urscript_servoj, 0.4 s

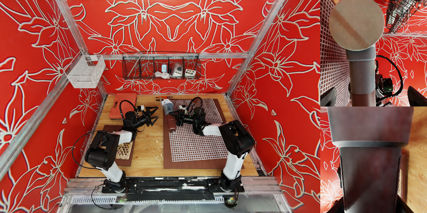R joints 24 108 51 53 -53 92, 369 -1 176, 24 97 -5, -10 -3 -99, 54. L joints -14 94 37 54 43 -90, 381 92 196, 55 -84 -3, 4 -1 100, 94. Camera -136 63 872, 65 1 -76, 0 -100 -1
servoj([0.4120, 1.8780, 0.8821, 0.9213, -0.9265, 1.6073]) # right
rq_move(111) # right
servoj([-0.2483, 1.6389, 0.6526, 0.9415, 0.7508, -1.5674]) # left
rq_move(6) # left

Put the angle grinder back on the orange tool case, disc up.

servoj([0.4093, 1.8705, 0.8741, 1.0770, -0.9060, 1.5804]) # right
rq_move(219) # right
servoj([-0.2613, 1.6744, 0.6756, 0.9848, 0.7700, -1.5775]) # left
rq_move(5) # left
